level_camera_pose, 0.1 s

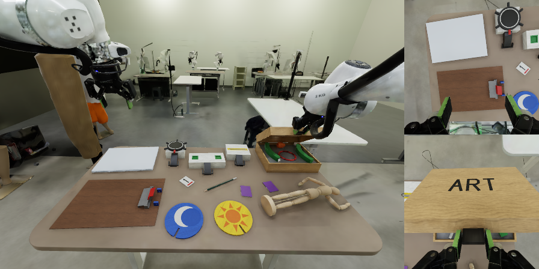R 469 339 689, 0 89 46, 100 0 1, 37. L -301 192 568, 0 97 26, 100 0 0, 82. Camera 555, 1 46 89, 100 -1 0
R617585422500589546600500501037 L425548392500597526600500500082

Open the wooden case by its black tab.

R617579429500588547600499501000
